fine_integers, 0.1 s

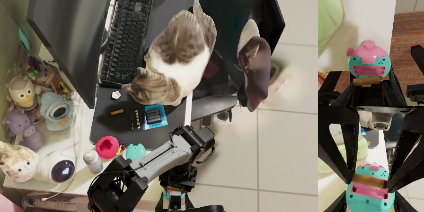R 158 -51 13, 95 -11 -30, -12 -99 0, 69. L 171 -53 54, -26 12 -96, -32 -95 -3, 44. Camera -115 27 1219, 43 -5 -90, -11 -99 0
15815,-5083,1289,24790,-1489,18105,6856,17097,-5257,5381,-29895,4905,4324,4360

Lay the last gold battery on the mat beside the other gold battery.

15798,-5056,1303,24792,-1475,18100,6290,17284,-5661,5952,-29999,5159,4110,4134
